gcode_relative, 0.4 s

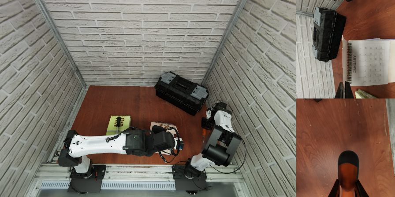R 256 -448 92, 16 -2 -99, -28 -96 -2, 23. L 141 -135 278, 65 -45 -61, -63 13 -76, 2. Camera -130 -50 876, 63 0 -77, 0 -100 1

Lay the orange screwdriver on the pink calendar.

T1 G91 G1 X0.1 Y-1.1 Z-0.9 A-0.2 B-0.1 C0.1 S0.0
T2 G91 G1 X60.1 Y-11.5 Z-80.8 A0.1 B0.5 C0.0 S0.0
